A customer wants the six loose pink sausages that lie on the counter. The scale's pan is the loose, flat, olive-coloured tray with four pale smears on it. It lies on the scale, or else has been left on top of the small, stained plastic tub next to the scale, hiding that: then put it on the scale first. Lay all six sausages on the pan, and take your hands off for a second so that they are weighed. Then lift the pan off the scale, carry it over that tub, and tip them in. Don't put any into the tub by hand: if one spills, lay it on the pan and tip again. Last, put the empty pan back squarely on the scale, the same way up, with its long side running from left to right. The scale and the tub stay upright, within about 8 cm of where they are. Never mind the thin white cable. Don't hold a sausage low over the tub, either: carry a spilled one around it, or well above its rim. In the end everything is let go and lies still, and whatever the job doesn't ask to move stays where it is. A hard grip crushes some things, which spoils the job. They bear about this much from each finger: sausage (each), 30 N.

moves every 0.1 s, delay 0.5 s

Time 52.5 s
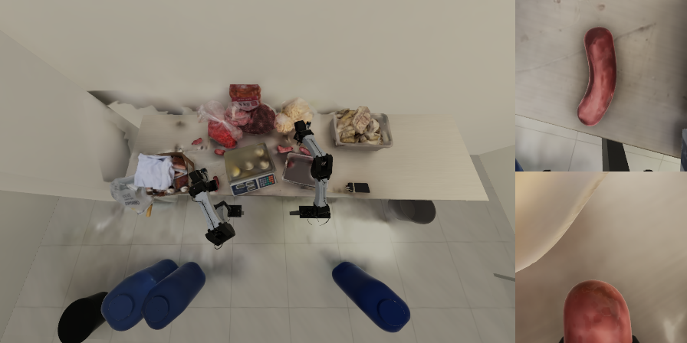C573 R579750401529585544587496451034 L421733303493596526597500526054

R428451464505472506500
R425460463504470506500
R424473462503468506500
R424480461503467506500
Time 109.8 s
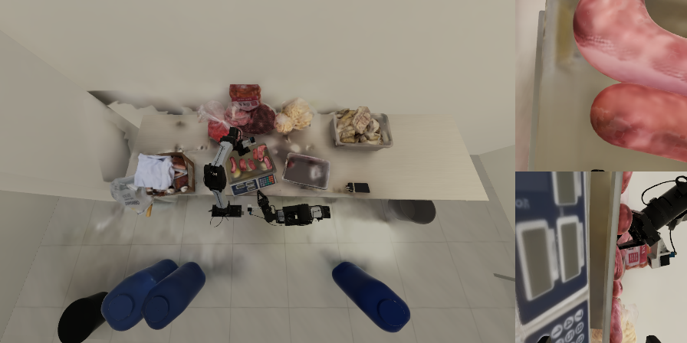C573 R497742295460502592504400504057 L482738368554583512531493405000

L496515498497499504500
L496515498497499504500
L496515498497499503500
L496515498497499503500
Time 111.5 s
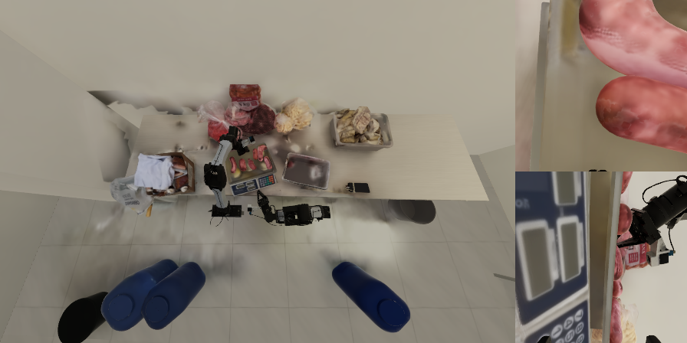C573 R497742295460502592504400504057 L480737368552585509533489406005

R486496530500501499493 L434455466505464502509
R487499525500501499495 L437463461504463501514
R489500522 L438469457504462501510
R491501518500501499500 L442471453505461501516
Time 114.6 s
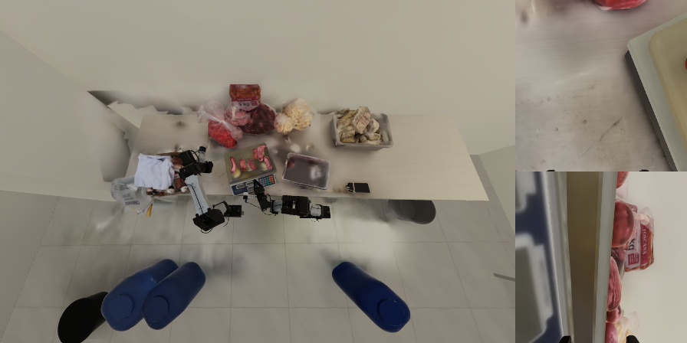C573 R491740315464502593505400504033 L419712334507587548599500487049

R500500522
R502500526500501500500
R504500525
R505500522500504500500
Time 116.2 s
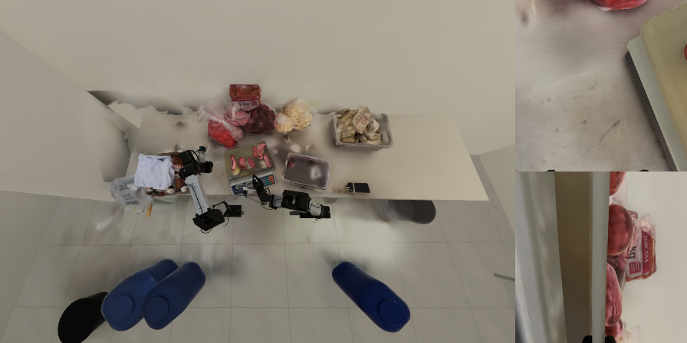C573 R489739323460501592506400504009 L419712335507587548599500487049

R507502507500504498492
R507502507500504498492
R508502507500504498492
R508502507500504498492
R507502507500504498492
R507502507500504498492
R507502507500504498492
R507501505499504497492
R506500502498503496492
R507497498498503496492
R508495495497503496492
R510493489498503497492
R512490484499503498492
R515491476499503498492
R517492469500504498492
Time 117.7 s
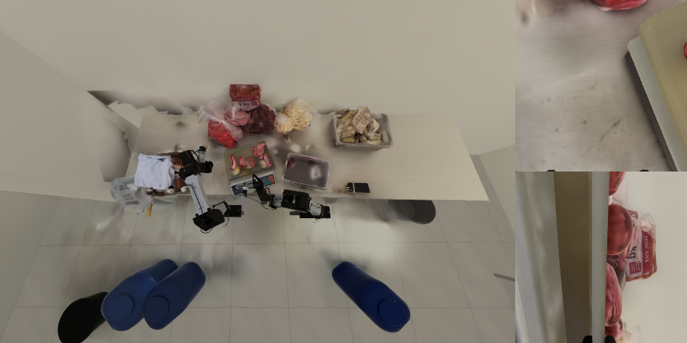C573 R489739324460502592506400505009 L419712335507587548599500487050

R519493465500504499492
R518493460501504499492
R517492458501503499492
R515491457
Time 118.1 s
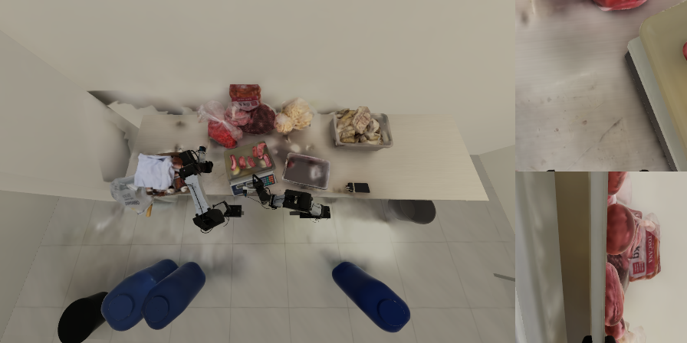C573 R489739324460505592505400507009 L419712335507587548599500487050

R512490457502500500492
R510490458503498501492
R508493461503498501492
R505497463504497501492
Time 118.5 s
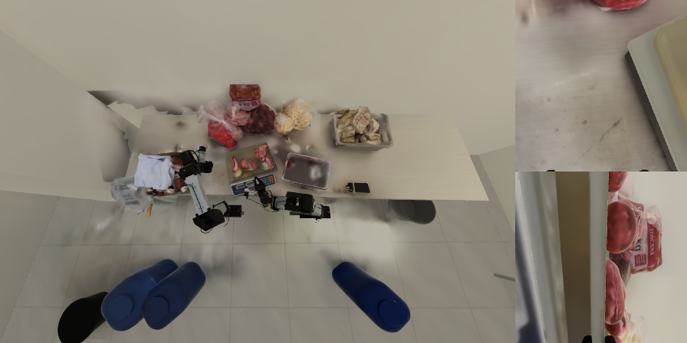C573 R493739319463506593506401508009 L419712335507587548599500487050

R503502465503496500492
R501508467503495498492
R499509469502494498520
R499510469502494498520
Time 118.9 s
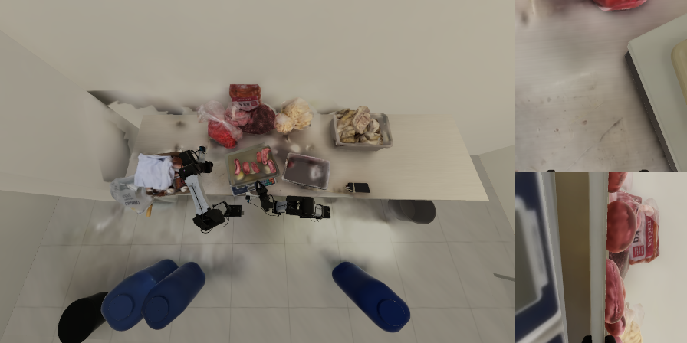C573 R496739312466505594506400508009 L419712335507587548599500487050

R497512470501494497540
R499508479500496500529
R500503484500497501517
R500500484500497502500
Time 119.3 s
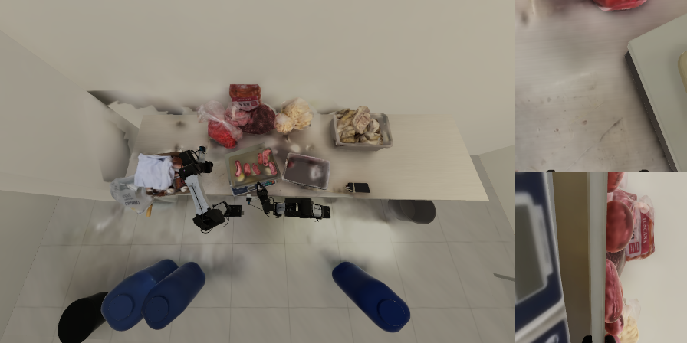C573 R497739310467502594507400505010 L419712335507587548599500487050

R499499484500497503500
R499498484500497503500
R499499484500496503500
R498498484500496503500
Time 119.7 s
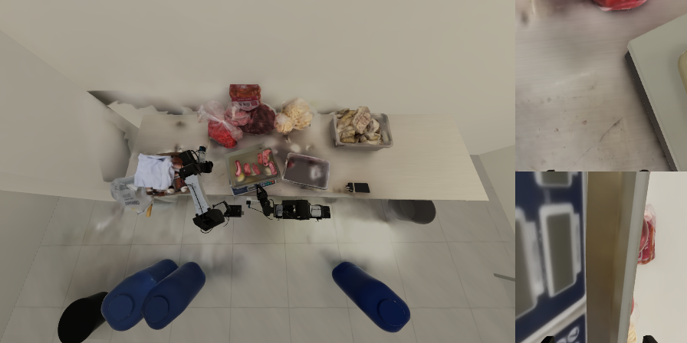C573 R496743306464503593502400504054 L419712335507587548599500487050

R499499486500496502500
R501500491
R502501497
hold
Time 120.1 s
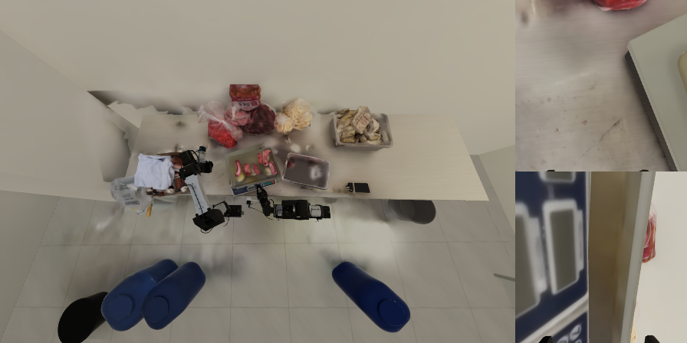C573 R497743306465503594502400504055 L419712335507587548599500487050

hold
hold
R500500506
R500500511500501500500
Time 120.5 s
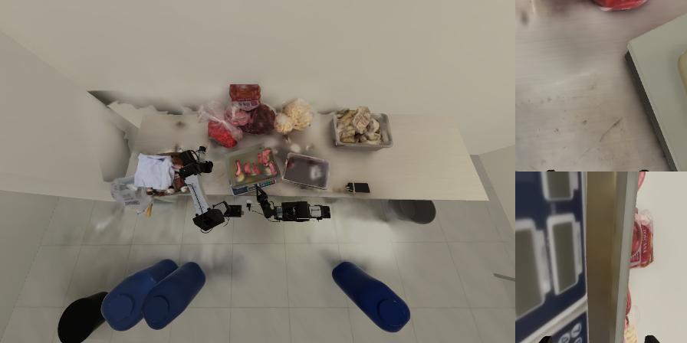C573 R496743302462502592504400504055 L419712335507587548599500487050

R500500518
R500501523499502500500
R500501526499502500500
R499501526499502500500
R497500523499501500496
R496500522499501500500
R495499520499501500489
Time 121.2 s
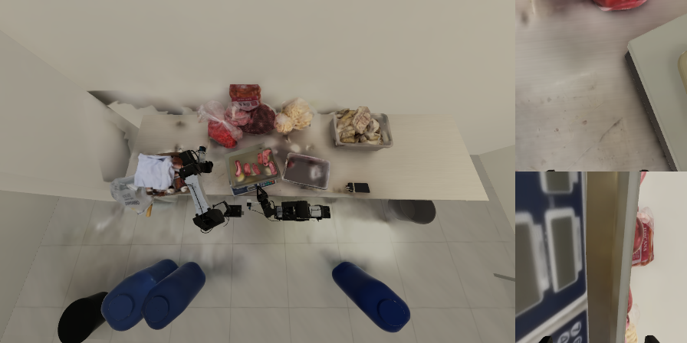C573 R497743304463502593504400504055 L419712335507587548599500487050

R495498519499500501491
R495497517499500501492
R495496517
R496494517500500501500
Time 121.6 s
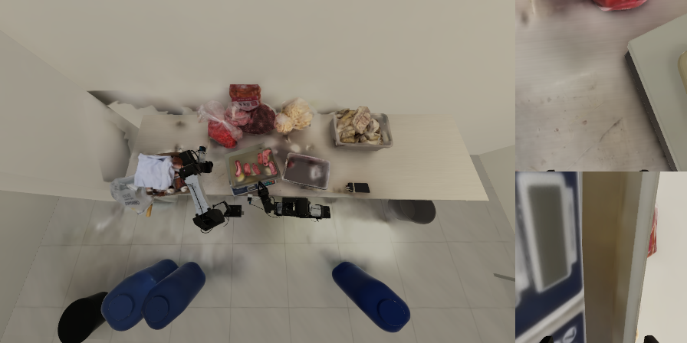C573 R499743312467503594503400504053 L419712335507587548599500487050

R497492519500501502500
R497492519
R497492518
R497493518500502502460
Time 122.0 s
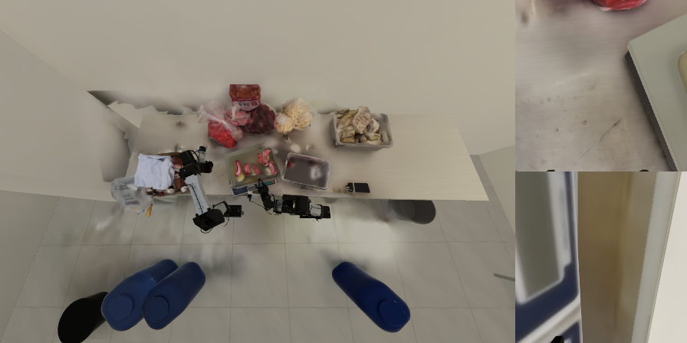C573 R499743316468503595503400504041 L419712335507587548599500487050

R498493518500502501460
R499495515500502500468
R499495514500502500468
R499495515500502500468
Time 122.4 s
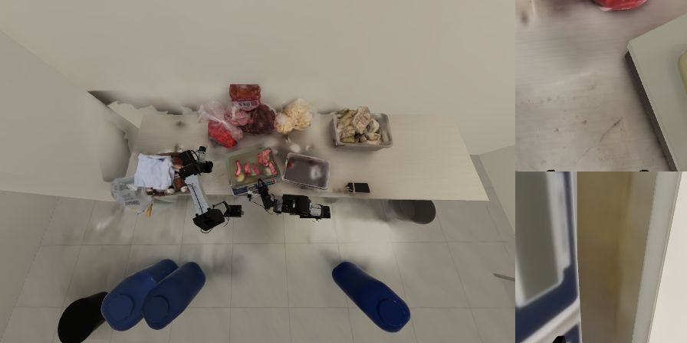C573 R499743316468503595503400504040 L419712335507587548599500487050

R499495515
R499495515
R499495514
R499495515
R499495515
R499495515
R499495515
R499495515
R499495515
R499495515
R499495515
R499495515
R499495514
R499490511500502501490
R500486507500501502490
R500481504
R500476501501500503490
R499468501501500503490
R499462501502500504490
R500454502503500506490
R500448502503501508490
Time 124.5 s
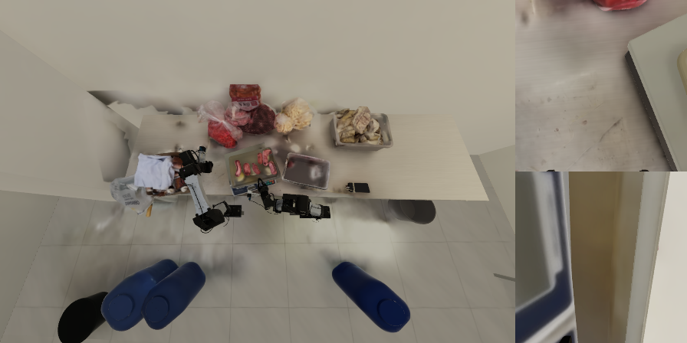C573 R498743317468503595505400504033 L419712335507587548599500487050

R499443503504501511490
R498438503505501514490
R498442503505501516490
R498444503505501517490
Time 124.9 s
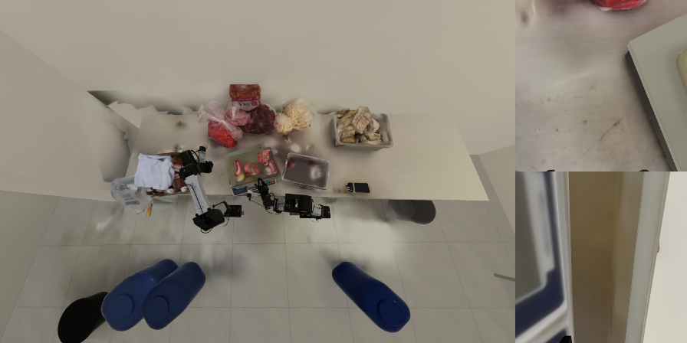C573 R499741317467505594502400506033 L419712335507587548599500487050

R498445503505501518490
R498446503505501518490
R498446503505501518490
R498446503505501518490
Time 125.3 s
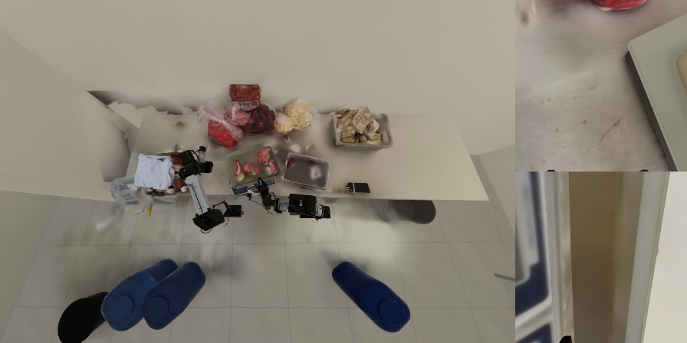C573 R499738317467507594497400506033 L419712335507587548599500487050

R498448503504501519490
R498451503504501521490
R498455503503501522490
R497462502502501522490
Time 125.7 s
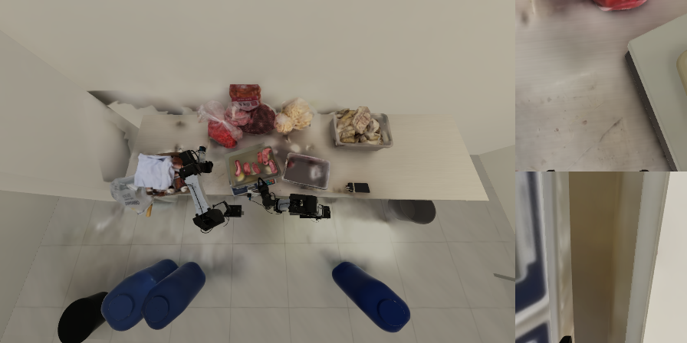C573 R499738317467507594496400506033 L419712335507587548599500487050

R497469501502501520490
R497474501502501518490
R498479501501501516490
R499483501501501513490
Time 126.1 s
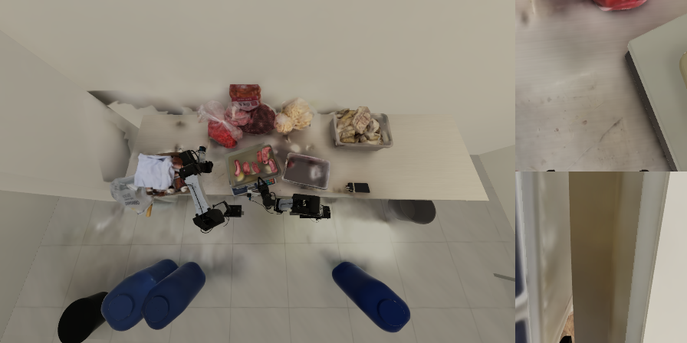C573 R499734317467506594494400504033 L419712335507587548599500487050

R500488500501500510490
R499492500501499506490
R498495499501499504490
R498497499
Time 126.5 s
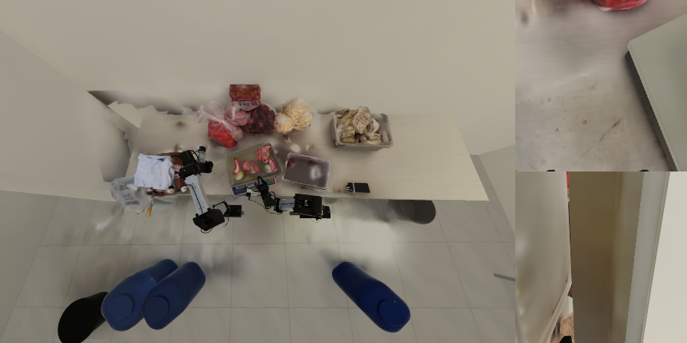C573 R498729317467502594502400503033 L419712335507587548599500487050

R497498499
R497499499
R497499499
R497499499
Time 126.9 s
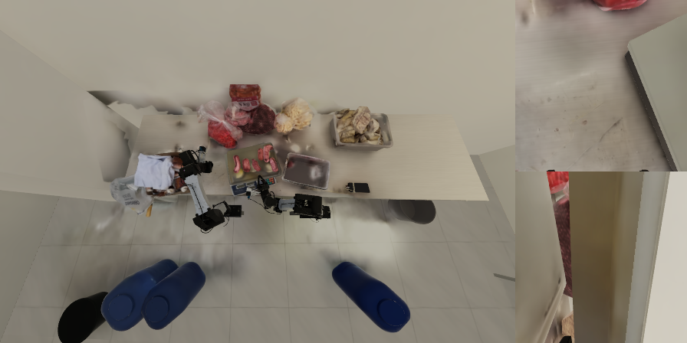C573 R499725317469499595510401502033 L419712335507587548599500487050

R498499500
R498500500
R498499499
hold
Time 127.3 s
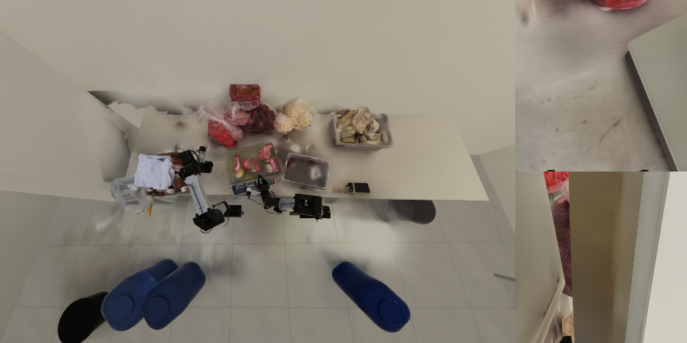C573 R499725317470499595511401502033 L419712335507587548599500487050

hold
hold
hold
hold
R513500500499504500490
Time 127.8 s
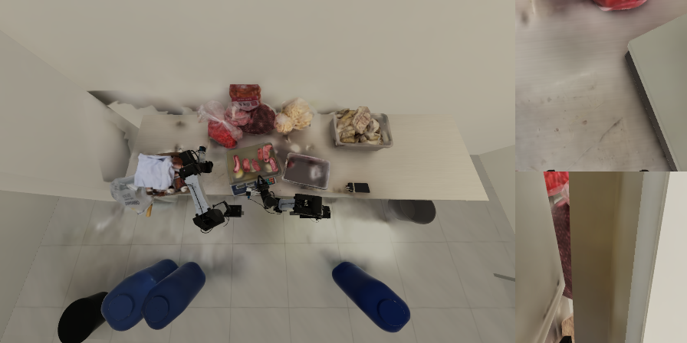C573 R498725317468499595511401502033 L419712335507587548599500487050

R526501501499509499490
R542502500498514498490
R557503500497519497490
R565501499496521498490
R565500498497521500490
R560505497497519500490
R556514496496516498490
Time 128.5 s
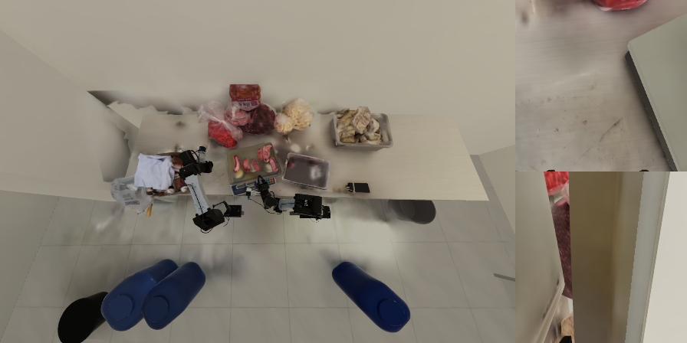C573 R499725317469499595510401502033 L419712335507587548599500487050

R551521495496514496490
R548526496496513493490
R543526496497511491490
R540525497497510489490
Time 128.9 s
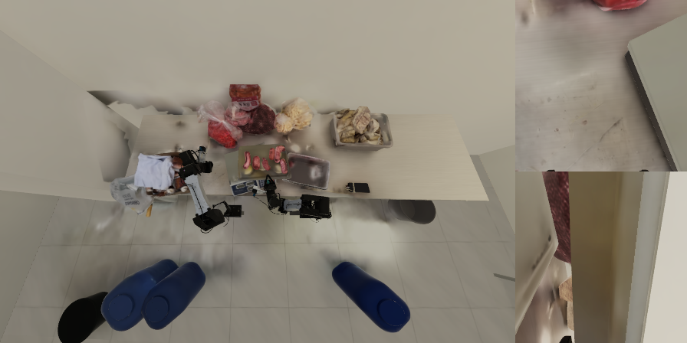C573 R514723318486500599513401502033 L419712335507587548599500487050

R534521497498508488490
R529517498498508488490
R525516498499508488490
R524516498499508487490
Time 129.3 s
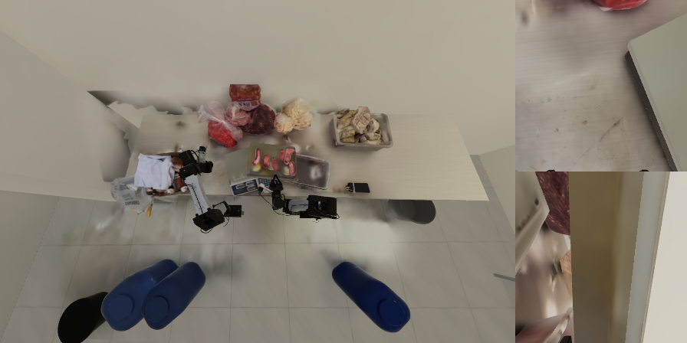C573 R525723317496502600522402503033 L419712335507587548599500487050

R524516498499507486490
R524516498499507486490
R523515498499507487490
R519511499500507489490
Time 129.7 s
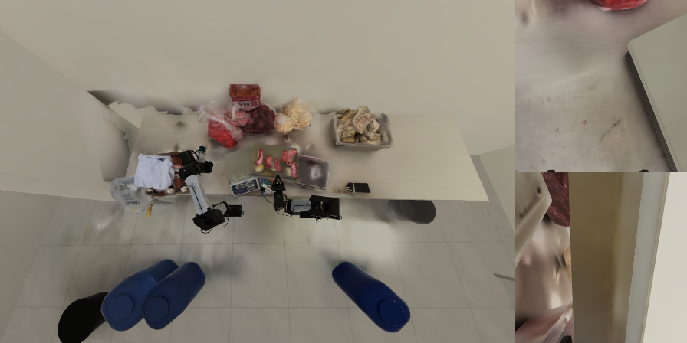C573 R528725317497503600523403504033 L419712335507587548599500487050

R514506499500506492490
R509503500500505494490
R506502500500504495490
R504501500500502497490
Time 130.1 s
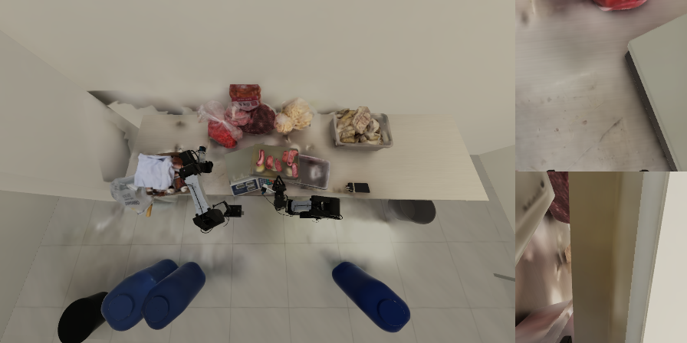C573 R530727317498504600520402504033 L419712335507587548599500487050

hold
hold
hold
hold
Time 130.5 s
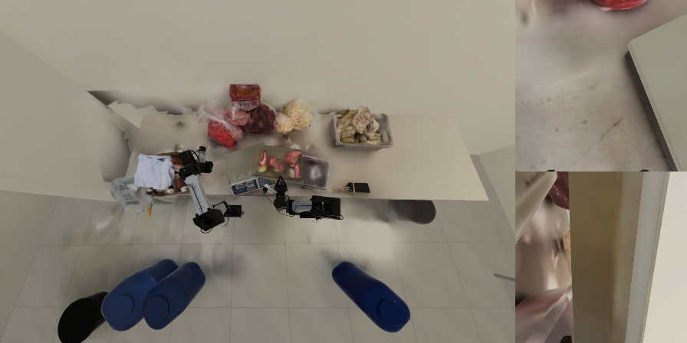C573 R533729316502504600514401504033 L419712335507587548599500487050

hold
hold
hold
hold
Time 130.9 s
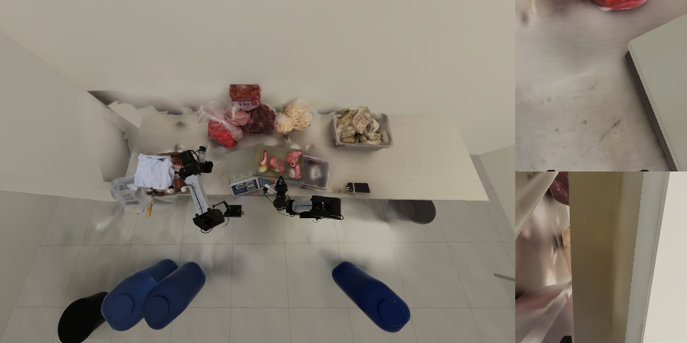C573 R534729316503504600512401504033 L419712335507587548599500487050

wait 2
R502501498500501505490
R505502497501501509490
R508501495501502514490
R510500494501501517490
R512496494501501519490
R513493494501501518490
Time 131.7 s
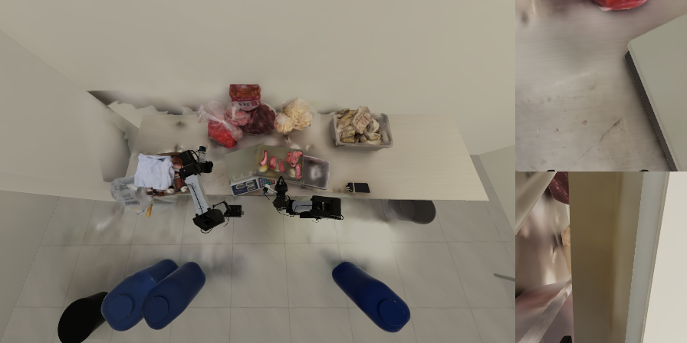C573 R534729316504504600513401504033 L419712335507587548599500487050

R513492496501501517490
R514494496501501517490
R514496497501501516490
R514496497501500517490
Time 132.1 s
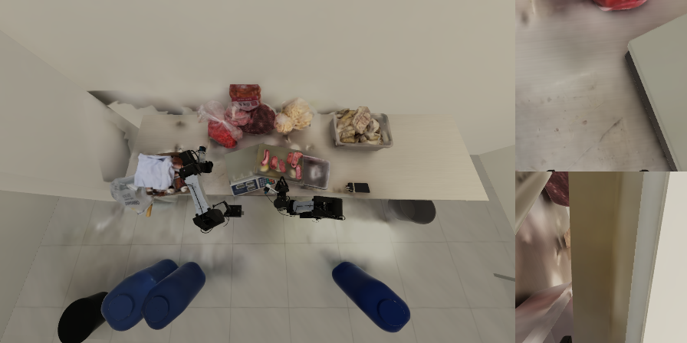C573 R535728316504504600526403503033 L419712335507587548599500487050

R514497497501500517490
R515498498500499517490
R515499498500499517490
R514501498500498516490
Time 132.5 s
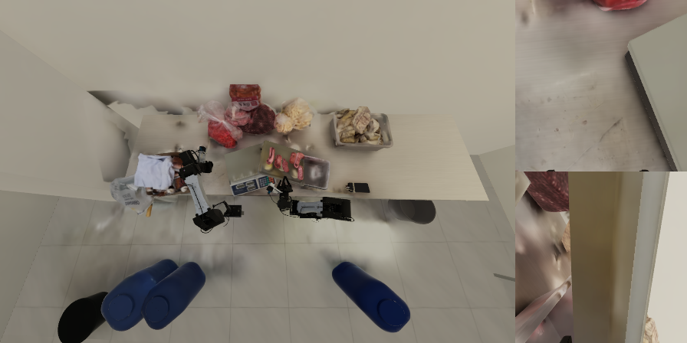C573 R539723315504503600544410501033 L419712335507587548599500487050

R512506499499497511490
R509510499499495508490
R508512499499493507490
R506513499499491507490
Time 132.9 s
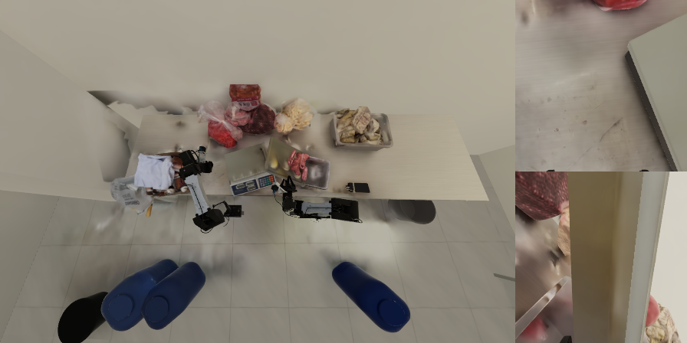C573 R544717314506502600562421498033 L419712335507587548599500487050

R508513500499491508490
R509512500499491509490
R511511501499491510490
R510509501499490510490
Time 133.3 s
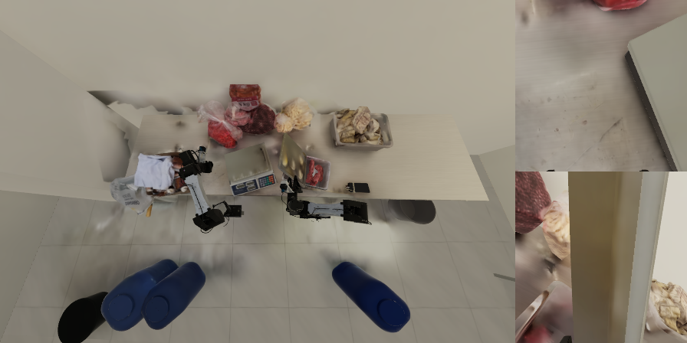C573 R551711314510501599579439492033 L419712335507587548599500487050

R507505501500489509490
R503503501500488508490
R491510502499487499490
R481515503499487491490
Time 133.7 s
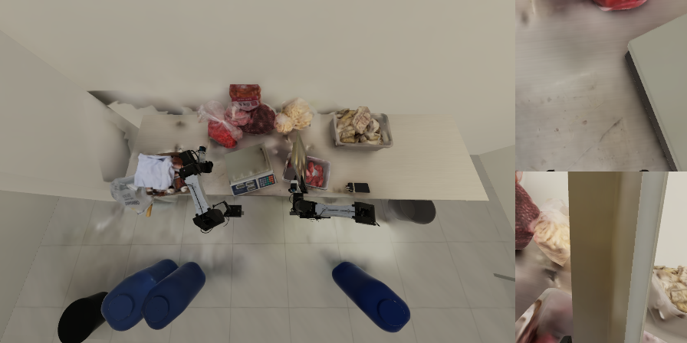C573 R560708313512500599591459489033 L419712335507587548599500487050

R471518504498486485490
R469518504498485484490
R470517504498485485490
R470516503498485486490
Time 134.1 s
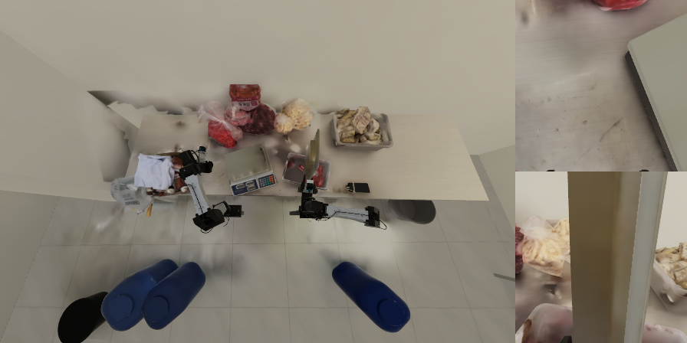C573 R571702312515500599598488485033 L419712335507587548599500487050

R472515503498485487490
R475512503499485490490
R479510502499487493490
R481508502499488496490
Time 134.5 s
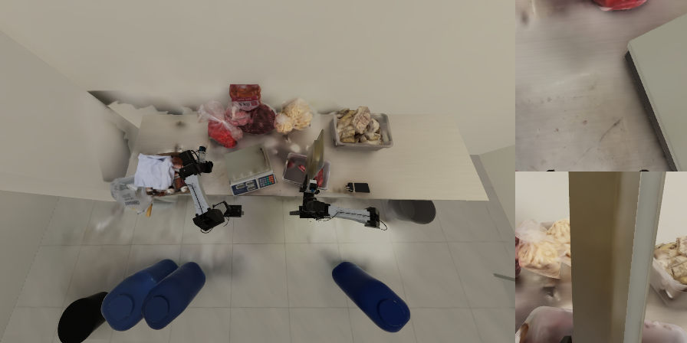C573 R573702312517500599598489483033 L419712335507587548599500487050

R484506501500490499490
R486503501500491501490
R489501501500493503490
R491500500500494504490
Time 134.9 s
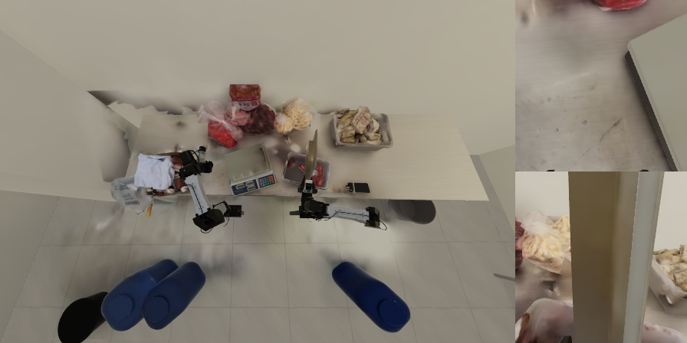C573 R570705312513500599597480487033 L419712335507587548599500487050

R493499500501495505490
R496499500501497505490
R497498500501498505490
R498498500500498505490
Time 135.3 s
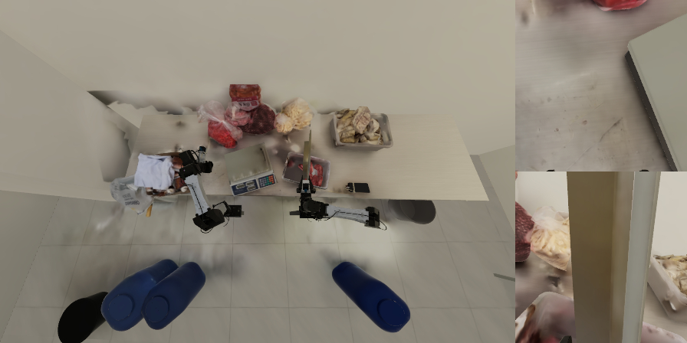C573 R568706313508501600596474492033 L419712335507587548599500487050

R498498500500499505490
R498498500500499505490
R498498500500499505490
R498498500500499505490
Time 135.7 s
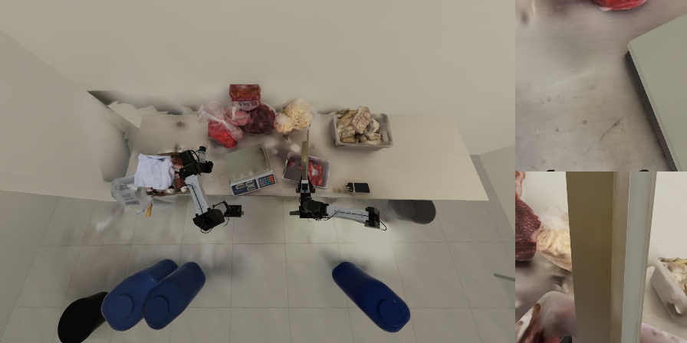C573 R567707313506501600596473495033 L419712335507587548599500487050

R498498500500499505490
R498498500500499505490
R498498500500499505490
R498498500500499505490
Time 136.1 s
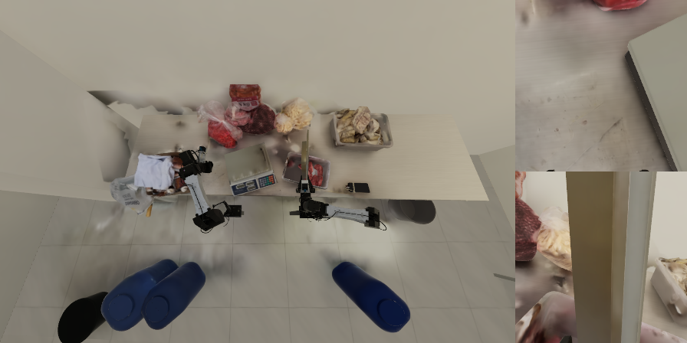C573 R567707313505501600596473495033 L419712335507587548599500487050

R490495500500498493490
R481491500499498481490
R465489501500496468490
R454485500501494460490
R447488499503494455490
R444488500504495455490
R442482500507495463490
R442473501509497472490
R444473501511497480490
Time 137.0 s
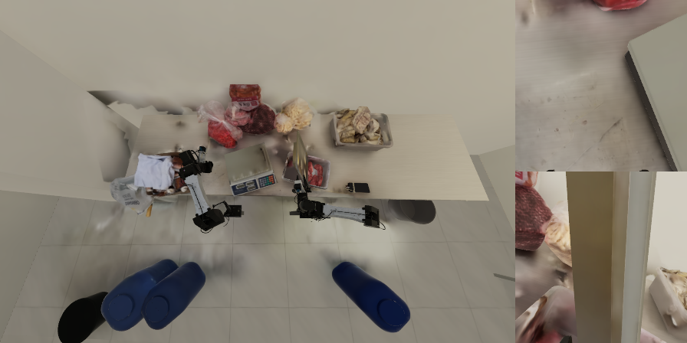C573 R559709313500502600588453501033 L419712335507587548599500487050

R446476502512497484490
R448483502512497485490
R448487503513496486490
R450484504513498492490
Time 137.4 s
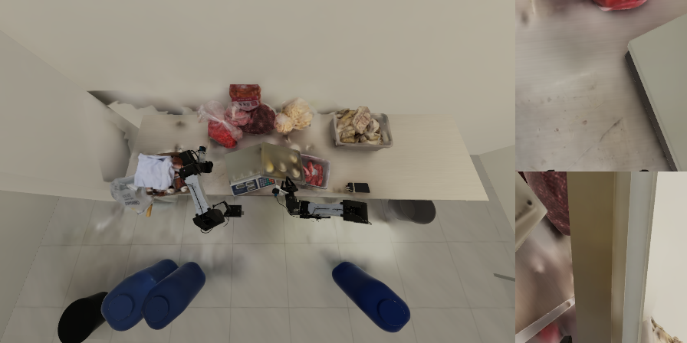C573 R538720313484508598547413515033 L419712335507587548599500487050

R451479504513499497490
R458476506513501503490
R463475506512503508490
R470479507511505508490
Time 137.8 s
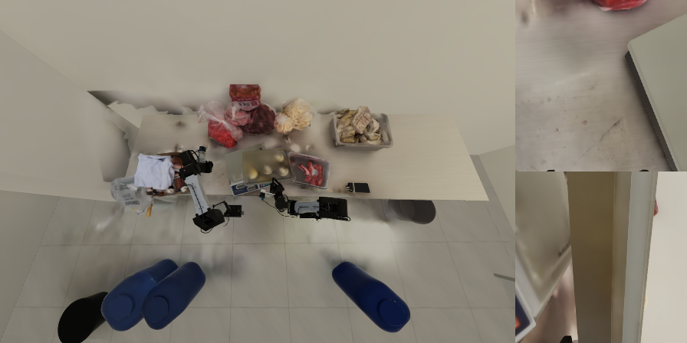C573 R518728313471511595516403517033 L419712335507587548599500487050

R476487507510506505490
R486482507509507503490
R494477506509507502490
R499474506508507501490
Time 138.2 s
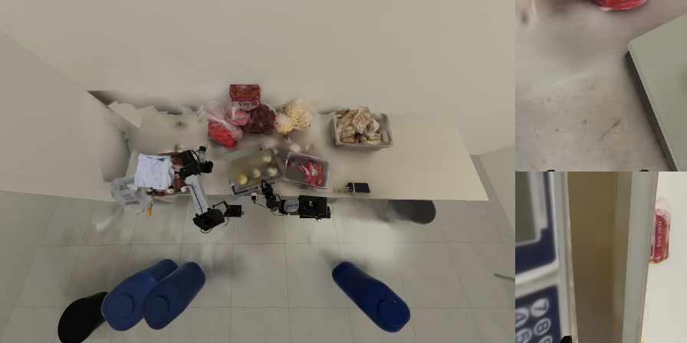C573 R503738312461513591499401514033 L419712335507587548599500487050

R499474505508507501490
R499475505507507501490
R499475505507507501490
R501476505506508502490
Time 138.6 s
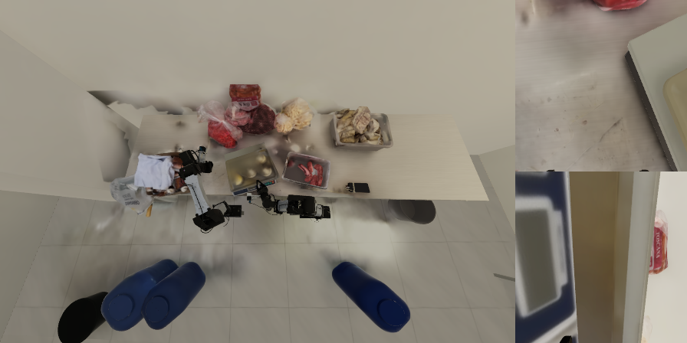C573 R495742313459509591503401511033 L419712335507587548599500487050

R503478505505507502490
R506483504504507503490
R508486504503507504490
R507488503502506504490
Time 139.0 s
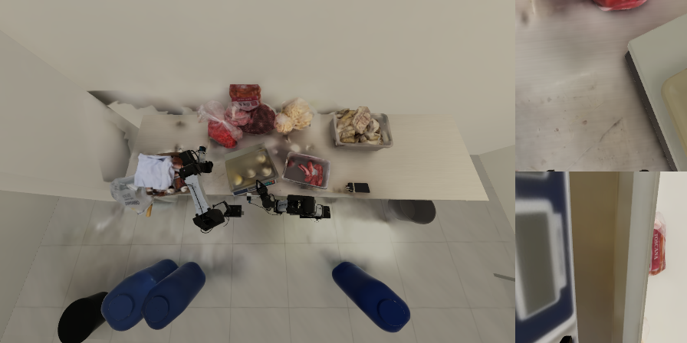C573 R495741313458508591502400510033 L419712335507587548599500487050

R504491501501504504490
R501494500500501503490
R499497499
R497499498
